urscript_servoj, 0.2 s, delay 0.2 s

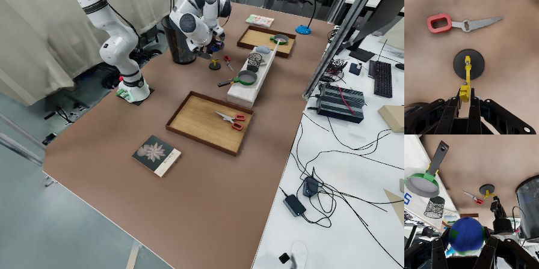R joints 12 -16 9 -144 68 127 67, 404 -210 296, 1 76 -64, -100 0 -2, 64. L joints -63 25 -2 -112 1 137 -103, 269 -27 96, 0 0 -100, 62 -78 0, 18. Camera 839 -1129 866, -29 49 -82, 87 49 -1
servoj([0.2070, -0.2749, 0.1640, -2.5175, 1.1787, 2.2214, 1.1656]) # right
rq_move(68) # right
servoj([-1.1010, 0.4448, -0.0329, -1.9598, 0.0122, 2.3987, -1.8037]) # left
rq_move(204) # left

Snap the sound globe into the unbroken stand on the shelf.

rq_move(185) # right
servoj([-1.0959, 0.4094, -0.0357, -1.9570, 0.0099, 2.3640, -1.7794]) # left
rq_move(255) # left
